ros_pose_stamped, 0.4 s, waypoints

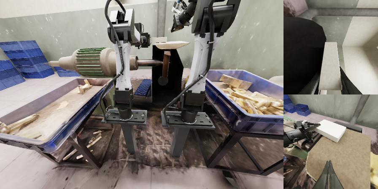R 443 -111 725, 72 45 -52, 52 -85 -1, 0. L 582 47 669, 89 -46 -5, 6 0 100, 36. Camera -321 11 703, 83 13 -54, 11 -99 -6
right_pose: {position: {x: 0.4433, y: -0.1110, z: 0.7254}, orientation: {x: -0.841, y: -0.232, z: -0.469, w: 0.137}}
right_gripper: {position: 0.0000}
left_pose: {position: {x: 0.5823, y: 0.0467, z: 0.6689}, orientation: {x: 0.615, y: 0.385, z: 0.350, w: 0.592}}
left_gripper: {position: 0.0358}

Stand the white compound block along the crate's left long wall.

left_pose: {position: {x: 0.5824, y: 0.0466, z: 0.7095}, orientation: {x: 0.617, y: 0.385, z: 0.350, w: 0.590}}
left_gripper: {position: 0.0000}
